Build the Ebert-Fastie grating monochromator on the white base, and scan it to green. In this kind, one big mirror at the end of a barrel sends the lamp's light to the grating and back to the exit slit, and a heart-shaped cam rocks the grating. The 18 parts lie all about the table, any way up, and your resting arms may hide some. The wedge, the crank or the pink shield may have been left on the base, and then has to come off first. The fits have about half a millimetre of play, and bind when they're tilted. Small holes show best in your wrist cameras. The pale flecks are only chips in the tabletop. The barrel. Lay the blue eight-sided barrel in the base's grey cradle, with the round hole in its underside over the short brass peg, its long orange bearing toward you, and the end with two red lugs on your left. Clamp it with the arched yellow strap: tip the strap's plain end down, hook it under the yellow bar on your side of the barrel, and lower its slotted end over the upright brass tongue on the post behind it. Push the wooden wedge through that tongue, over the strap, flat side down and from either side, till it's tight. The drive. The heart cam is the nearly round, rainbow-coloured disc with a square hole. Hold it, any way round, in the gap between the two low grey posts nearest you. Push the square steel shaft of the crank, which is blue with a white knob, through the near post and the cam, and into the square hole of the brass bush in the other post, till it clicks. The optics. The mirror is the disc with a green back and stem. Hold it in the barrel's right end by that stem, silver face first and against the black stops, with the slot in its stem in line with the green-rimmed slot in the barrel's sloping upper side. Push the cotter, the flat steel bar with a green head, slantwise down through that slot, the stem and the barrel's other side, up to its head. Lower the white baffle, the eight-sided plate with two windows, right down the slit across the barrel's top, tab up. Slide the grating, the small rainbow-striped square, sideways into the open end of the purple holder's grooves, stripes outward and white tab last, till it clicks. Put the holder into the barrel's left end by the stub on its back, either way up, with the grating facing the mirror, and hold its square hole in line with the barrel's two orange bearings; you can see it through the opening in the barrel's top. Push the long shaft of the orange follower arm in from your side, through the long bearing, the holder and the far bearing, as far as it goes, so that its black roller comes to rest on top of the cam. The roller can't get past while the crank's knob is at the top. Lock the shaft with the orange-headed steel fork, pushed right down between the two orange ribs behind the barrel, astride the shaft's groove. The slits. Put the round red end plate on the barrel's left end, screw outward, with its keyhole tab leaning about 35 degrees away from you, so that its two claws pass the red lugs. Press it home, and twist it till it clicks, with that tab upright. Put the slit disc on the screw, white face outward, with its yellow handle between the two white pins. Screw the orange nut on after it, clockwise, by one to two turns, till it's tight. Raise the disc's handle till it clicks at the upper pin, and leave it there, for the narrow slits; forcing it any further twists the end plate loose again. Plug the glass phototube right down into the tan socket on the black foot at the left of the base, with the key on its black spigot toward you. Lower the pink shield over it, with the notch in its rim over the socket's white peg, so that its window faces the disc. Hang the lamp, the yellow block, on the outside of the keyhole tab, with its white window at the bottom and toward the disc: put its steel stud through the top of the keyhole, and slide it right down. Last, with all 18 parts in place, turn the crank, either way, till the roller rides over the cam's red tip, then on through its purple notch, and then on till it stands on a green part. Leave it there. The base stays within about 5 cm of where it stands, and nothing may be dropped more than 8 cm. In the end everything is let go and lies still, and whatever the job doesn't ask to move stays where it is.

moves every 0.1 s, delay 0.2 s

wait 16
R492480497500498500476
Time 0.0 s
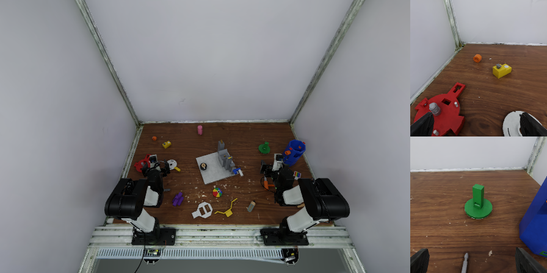C550 R592708374508529595600502491095 L427705372472521594596511526095

R485460494499496499476
R471446492498492499487
R461451492495488499500
R454475488486486497500
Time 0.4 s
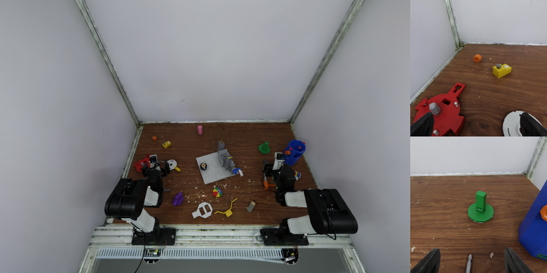C550 R589699373506525597600502494071 L427705372472521594596511526095

R452491485480485496500
R455496483480486495500
R460493482482487495500
R466494482484489496500
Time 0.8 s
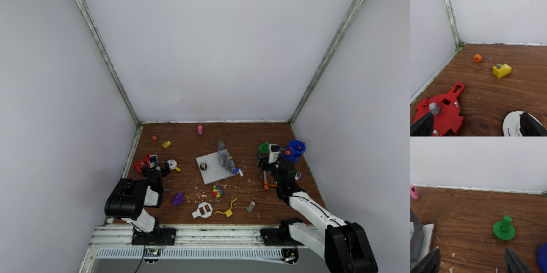C550 R573682372489527596599501511071 L427705372472521594596511526095

R467493480484489496500
R466490478485489496500
R469489479486490497500
R470491475484491496500
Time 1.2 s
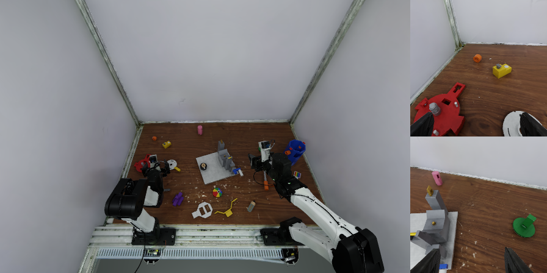C550 R561678367477541588597500525071 L427705372472521594596511526095

R470496472480492495500
R479501477483495495500
R485506476481497494500
R490511474478499493500
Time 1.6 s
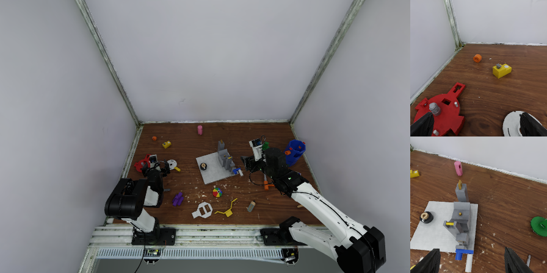C550 R549672361467552579593501537071 L427705372472521594596511526095

R491514473476501492500
R495517474475503491500
R504533479475507489500
R509543484476509489500
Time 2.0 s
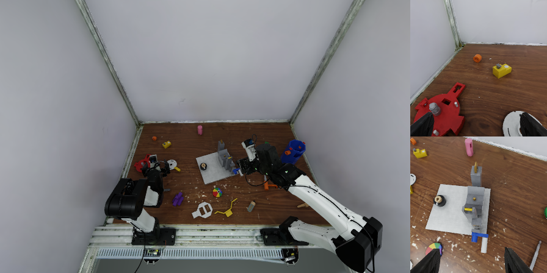C550 R543674354468568566591504540071 L427705372472521594596511526095

R510534489483508491500
R509531495489506494500
R506527500494504497500
R505530503496504498500
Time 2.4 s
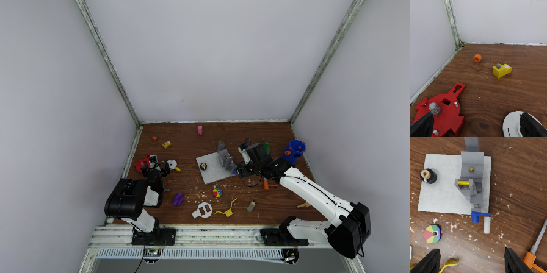C550 R544685351479583551594503534071 L427705372472521594596511526095

R504530505496503498500
R502521506498503499500
R500514508
R498511507
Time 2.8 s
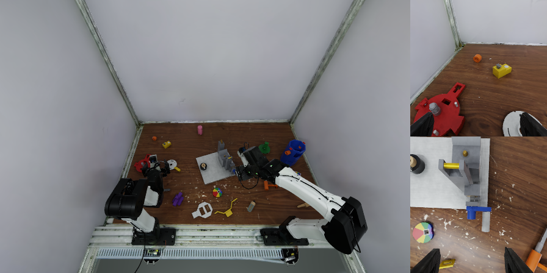C550 R545694350482587547595502532071 L427705372472521594596511526095

R499511507
R500511506
R500511506
R500511505
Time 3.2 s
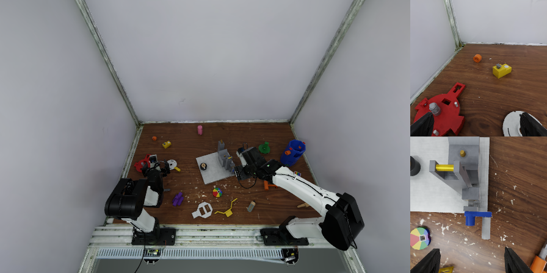C550 R544697353482586547595502532071 L427705372472521594596511526095

R500511505
R500509503
R501507502
R501505500
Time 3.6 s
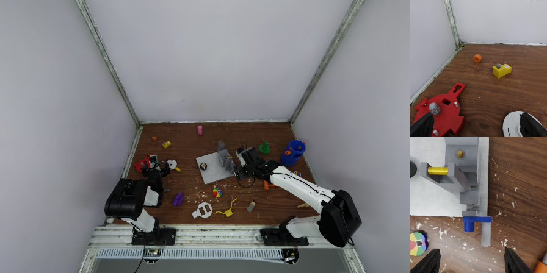C550 R544700354483586547595502531071 L427705372472521594596511526095

R502504499
R502504499
R502505499
R502505498
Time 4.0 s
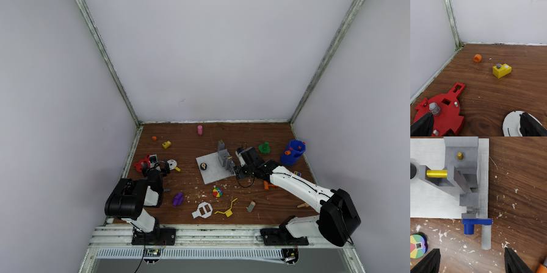C550 R544700355482586548595502531071 L427705372472521594596511526095

R502505498
R502505498
R502505498
R502505498
R502504499
R502503499
R502501499
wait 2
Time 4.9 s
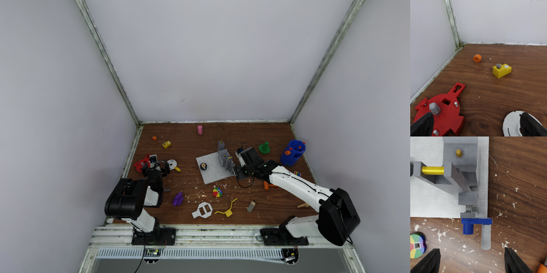C550 R544701355483586547595502531071 L427705372472521594596511526095

hold
R500507503
R499514506
R498520509499501501500
R497520510
R496512510
R494506510502499503500
R493504509502499503500
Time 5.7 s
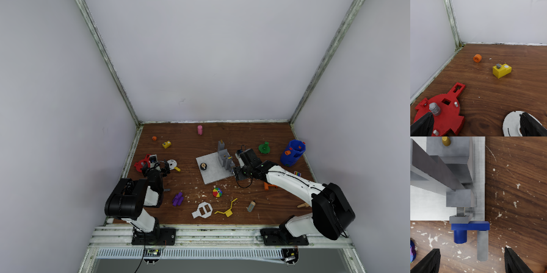C550 R545708356485588545596501529071 L427705372472521594596511526095

R495503506
R496505505
R496506505
R496505505
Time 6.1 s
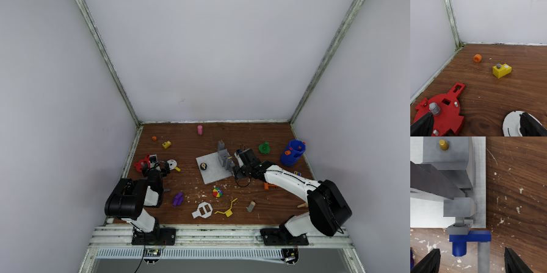C550 R544710358484587546596503529071 L427705372472521594596511526095

R496506505
R496506505
R496506504
R497504503
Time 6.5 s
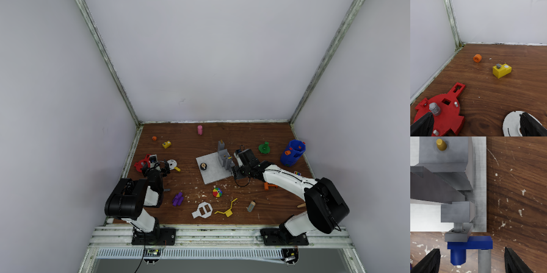C550 R543712360483587546596503528071 L427705372472521594596511526095

R498501502
R498500502
R498500501
hold
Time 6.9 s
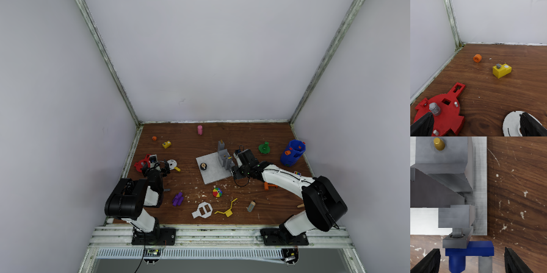C550 R543713360483587546596503528071 L427705372472521594596511526095

hold
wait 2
R499501500500499500463
R499501500500499500463
R499500500500499500480
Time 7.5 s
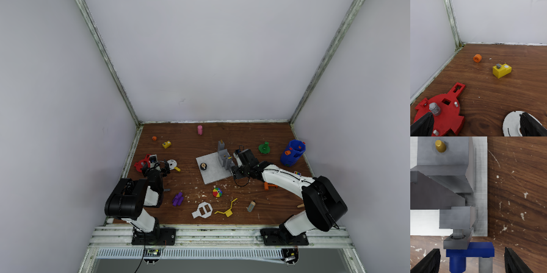C550 R543713361483587547596503529062 L427705372472521594596511526095

R501501500500500499489
R501501500500500499489
R501501500500500499489
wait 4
L513496508496505501460
L525492515493509502460
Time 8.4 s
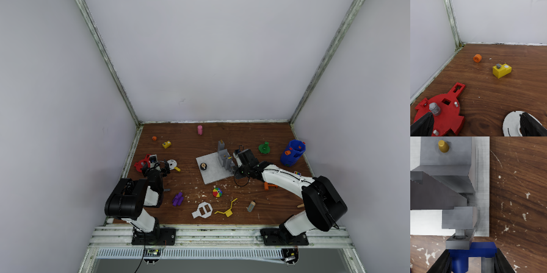C550 R542713360482587546595504529045 L427705372472521594596511526095

L529488518493511502460
L533489522492513502460
L535500521488515503460
L535503520487515503473
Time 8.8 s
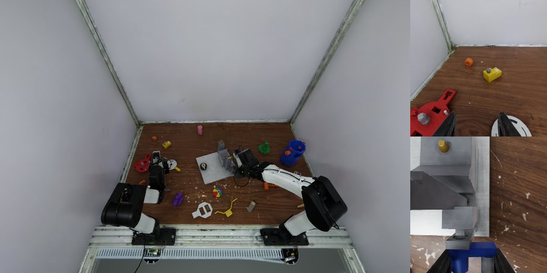C550 R542713360482587546595504529045 L433701376478523595597512520037

L539500520488516504490
L541499519488517504500
L539499517490516503500
L540500516490517503500
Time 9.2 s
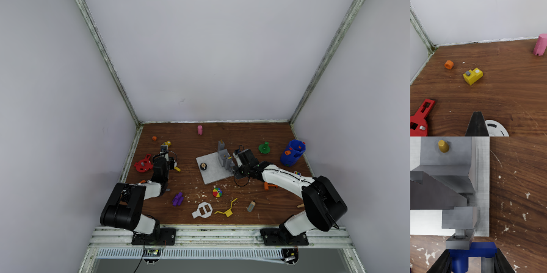C550 R542713360482587546595504530045 L443700383491533594599515505000

L542503514488517504500
L540502512489516504500
L542499511490517503500
L543500510489518503500
